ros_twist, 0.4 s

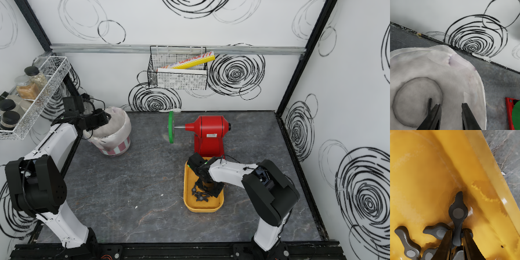R 246 -134 27, 15 -9 -98, -56 -83 -2, 16. L 506 330 214, 76 -19 -62, 13 -90 43, 26. Camera -133 -55 883, 64 -1 -76, -1 -100 1

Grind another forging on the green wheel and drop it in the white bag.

right_twist: {linear: {x: -0.005, y: 0.004, z: 0.068}, angular: {x: -0.01, y: 0.01, z: 0.08}}
right_gripper: {position: 0.000}
left_twist: {linear: {x: -0.040, y: -0.051, z: 0.011}, angular: {x: -0.18, y: -0.06, z: -0.20}}
left_gripper: {position: 0.027}
